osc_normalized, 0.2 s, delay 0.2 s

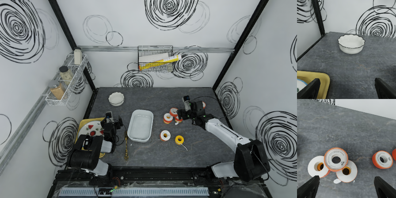R 384 -184 157, 72 20 -66, 28 -96 2, 90. L 356 317 104, 96 19 -22, 20 -98 3, 90. Camera -132 69 894, 64 -1 -77, 0 -100 1

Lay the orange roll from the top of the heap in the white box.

[0.034, 0.047, -0.007, -0.014, 0.031, 0.010, -1.00, 0.000, 0.000, 0.000, 0.000, 0.000, 0.000, -1.00]
